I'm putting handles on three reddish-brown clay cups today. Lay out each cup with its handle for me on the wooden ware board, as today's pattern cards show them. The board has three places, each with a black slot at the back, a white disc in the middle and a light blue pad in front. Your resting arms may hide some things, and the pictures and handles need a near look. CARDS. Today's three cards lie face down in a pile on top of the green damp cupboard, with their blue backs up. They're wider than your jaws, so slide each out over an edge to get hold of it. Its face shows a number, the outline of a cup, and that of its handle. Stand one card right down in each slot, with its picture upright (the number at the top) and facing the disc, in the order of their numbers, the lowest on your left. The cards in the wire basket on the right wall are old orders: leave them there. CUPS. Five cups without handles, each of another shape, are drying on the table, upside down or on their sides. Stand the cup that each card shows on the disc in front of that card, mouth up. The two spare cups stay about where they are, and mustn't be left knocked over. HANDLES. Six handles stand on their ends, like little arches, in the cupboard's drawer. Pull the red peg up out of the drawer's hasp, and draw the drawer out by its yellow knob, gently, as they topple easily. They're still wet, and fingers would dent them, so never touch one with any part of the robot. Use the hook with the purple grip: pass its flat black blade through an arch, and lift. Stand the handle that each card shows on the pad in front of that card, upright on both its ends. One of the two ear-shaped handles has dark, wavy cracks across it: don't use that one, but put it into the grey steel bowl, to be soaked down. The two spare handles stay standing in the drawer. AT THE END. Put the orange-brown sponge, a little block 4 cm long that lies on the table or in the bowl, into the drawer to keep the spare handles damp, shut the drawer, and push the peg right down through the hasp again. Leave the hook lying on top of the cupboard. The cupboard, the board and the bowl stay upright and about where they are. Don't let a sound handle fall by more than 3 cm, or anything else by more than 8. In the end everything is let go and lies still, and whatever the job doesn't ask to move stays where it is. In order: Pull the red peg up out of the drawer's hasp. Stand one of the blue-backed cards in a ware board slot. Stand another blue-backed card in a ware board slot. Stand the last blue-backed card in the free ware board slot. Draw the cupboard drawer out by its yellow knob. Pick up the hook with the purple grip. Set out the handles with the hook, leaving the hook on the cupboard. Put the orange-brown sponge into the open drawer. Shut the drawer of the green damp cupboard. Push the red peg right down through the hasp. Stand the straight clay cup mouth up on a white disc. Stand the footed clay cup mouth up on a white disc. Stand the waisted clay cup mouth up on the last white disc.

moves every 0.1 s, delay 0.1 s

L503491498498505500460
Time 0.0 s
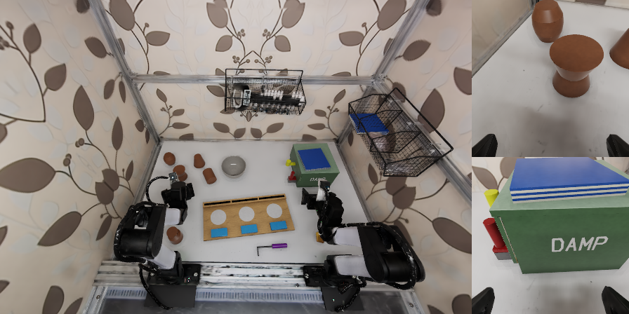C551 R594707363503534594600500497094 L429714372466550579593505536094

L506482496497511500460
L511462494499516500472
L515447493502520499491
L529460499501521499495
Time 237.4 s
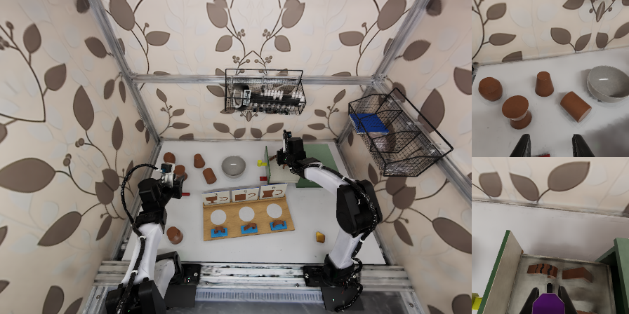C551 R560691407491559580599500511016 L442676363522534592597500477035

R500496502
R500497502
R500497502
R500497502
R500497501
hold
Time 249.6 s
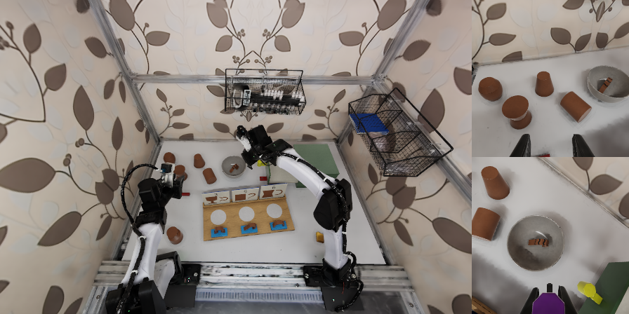C551 R515677391467576556577487563016 L442676363522534592597500477035

R550477464495498480490
R544477471496499484490
R546476471496498483490
R549475471496497481490
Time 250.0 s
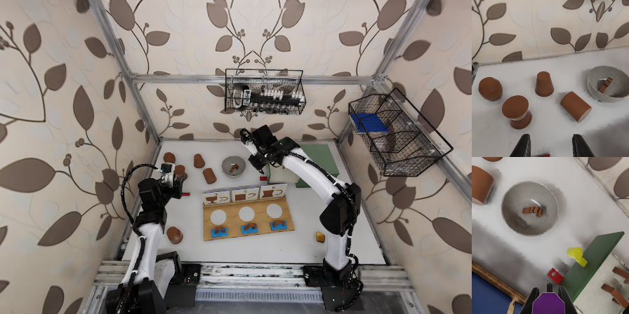C551 R524675382478584550571479567016 L442676363522534592597500477035

R548476473497498482490
R553476474496497480490
R556478475495496478490
R548480479496497481490
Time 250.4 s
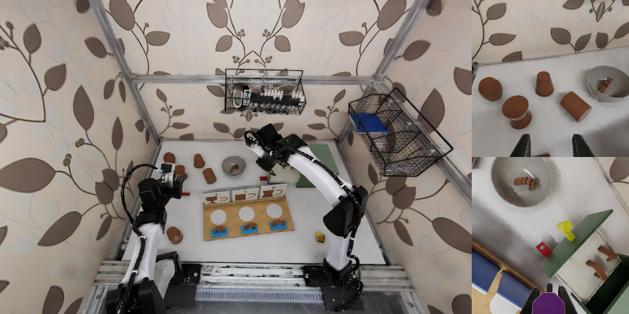C551 R534673378489588545564471571016 L442676363522534592597500477035

R550489482494497479490
R551497484491496477490
R558497486490495474490
R563497489490495471490
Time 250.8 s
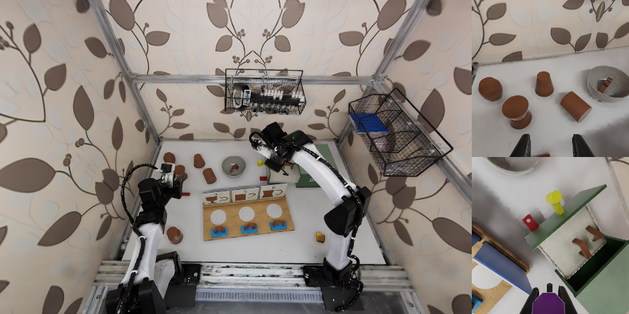C551 R545672376503591541556464575016 L442676363522534592597500477035

R551500489491496475490
R550502490490495475490
R553501493489494474490
R547499493491495477490
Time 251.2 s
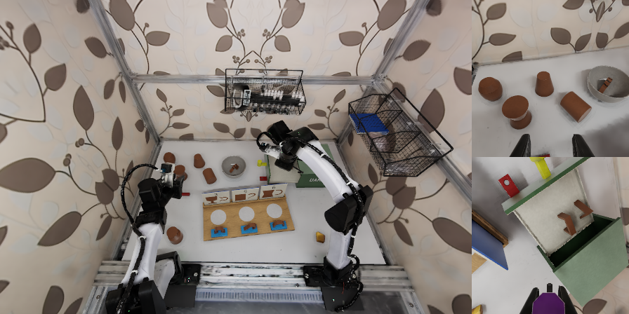C551 R558672376518591537545459579016 L442676363522534592597500477035

R550500498491496476490
R550501501490495475490
R545502500490496477490
R545503508492496478490
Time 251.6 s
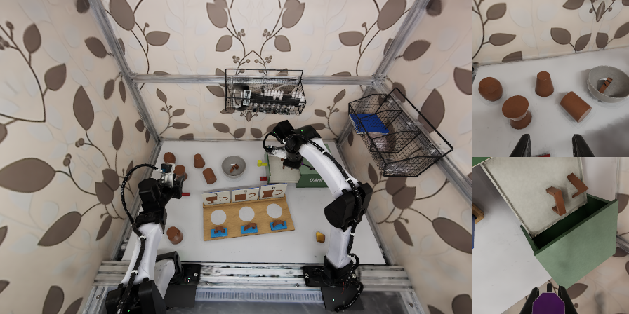C551 R569674379532588534533456583016 L442676363522534592597500477035

R544501513494496478490
R543500519496496479490
R544502522495497478490
R544503523494497478490
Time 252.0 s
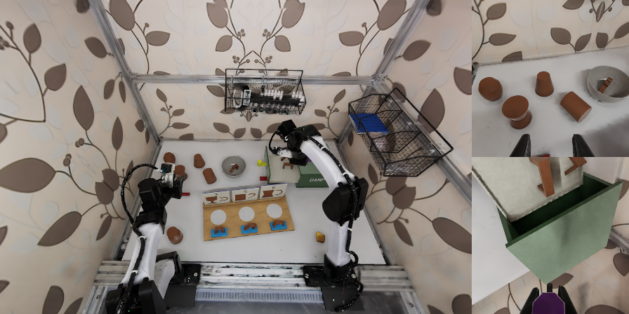C551 R580677385545584532524455586016 L442676363522534592597500477035

R545503523493497477490
R535499513494497482490
R529503512494497484490
R524505512495496486490
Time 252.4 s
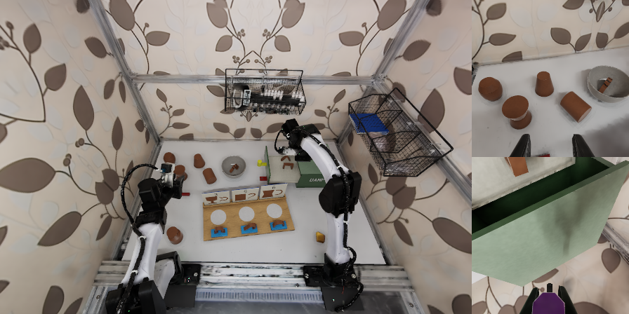C551 R590682394555578530515455588016 L442676363522534592597500477035

R522509514494497487490
R518508510494498489490
R516508500494499490490
R515505492494500492490
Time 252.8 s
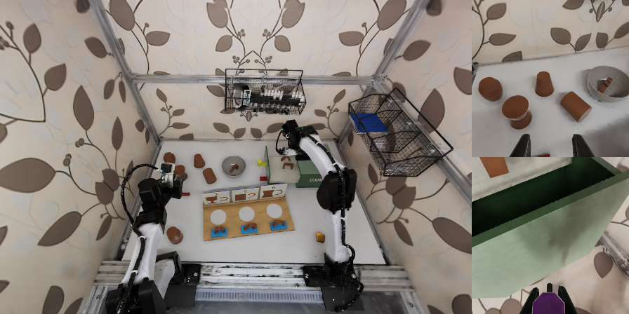C551 R592687400559575531509456589016 L442676363522534592597500477035

R513504488494500492490
R513502486494501493490
R513500486495501493490
R513498486495501493490
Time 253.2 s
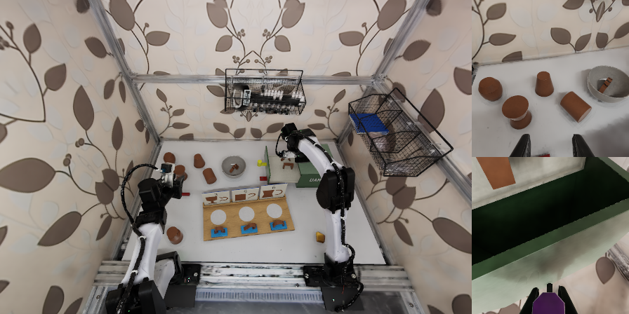C551 R593692400560574530507458591016 L442676363522534592597500477035

R511499485494501495490
R509500483493501497490
R508501483493501498490
R508500483493501498490
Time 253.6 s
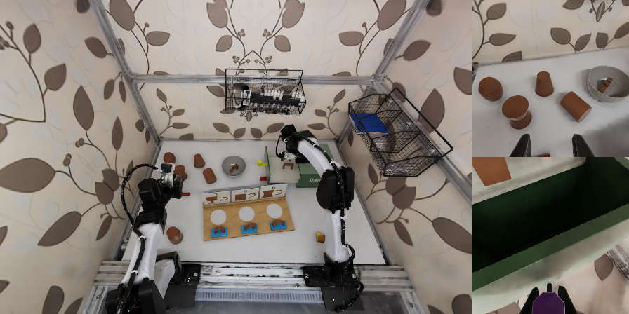C551 R594693401563571530505458590016 L442676363522534592597500477035

R507499483493501499490
R507499482493501499490
R507499482493501499490
R506499482493501499490
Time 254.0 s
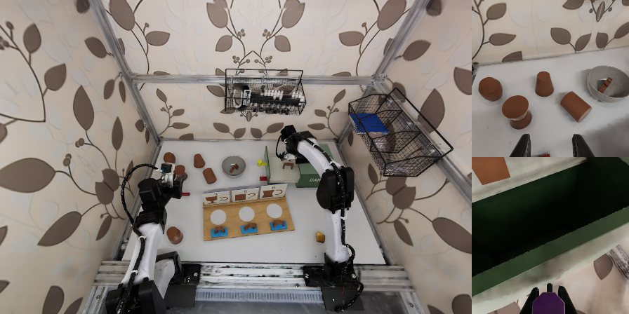C551 R595693401564571531504457590016 L442676363522534592597500477035

R506499484493501500490
R505499485493501500490
R505498487494501500490
R504499490496501499490
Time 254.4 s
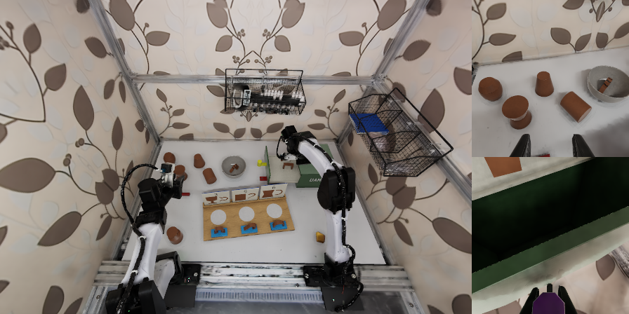C551 R595693399564572529505460591016 L442676363522534592597500477035

R502499494
R501499498
hold
hold
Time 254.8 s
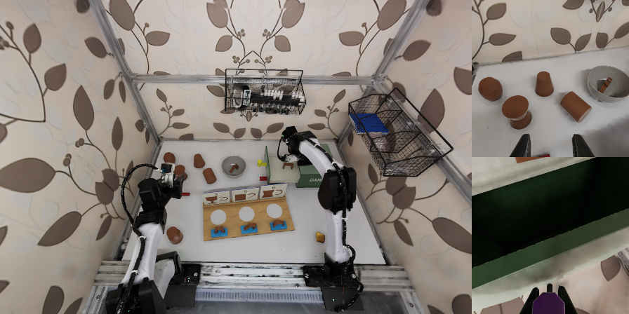C551 R596693396564573525505463593016 L442676363522534592597500477035

R500498502
R500498502
R500498502
R500498502
R500498502
R500499502
R500499502
R500499502
hold
R500499501500500499540
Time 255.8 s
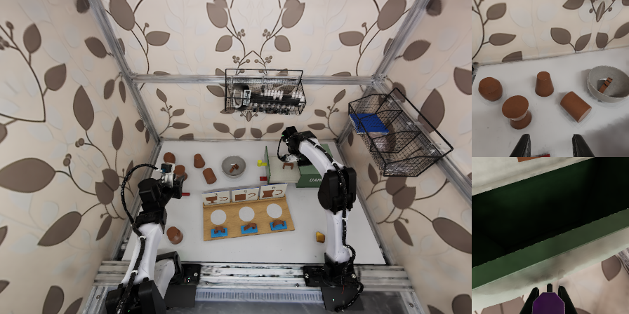C551 R596693396564573525505463593016 L442676363522534592597500477035

R500499500500500499540
R500499500500500499533
R500503498497500500505
R500503498
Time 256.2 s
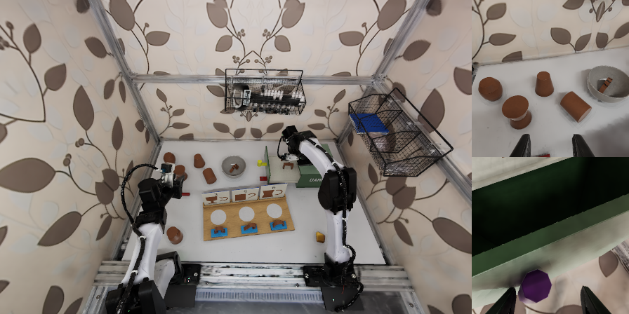C551 R596692397565571527505460592057 L442676363522534592597500477035

R499503498
R492500497497500501500
R486497497496500501500
R484486483496500506500
